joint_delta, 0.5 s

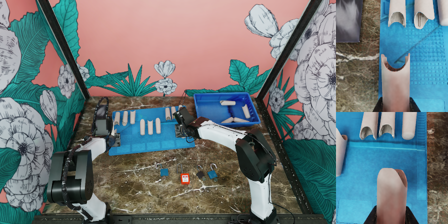R joints 39 119 87 -28 15 28, 422 -21 81, 54 11 -84, 13 -99 -5, 28. L joints 4 93 47 -9 -3 -1, 381 339 58, 56 8 -83, 11 -99 -3, 27. Camera -119 64 891, 64 -1 -77, -1 -100 1

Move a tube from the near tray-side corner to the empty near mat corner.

R503513499532507509481 L504493500526522508482
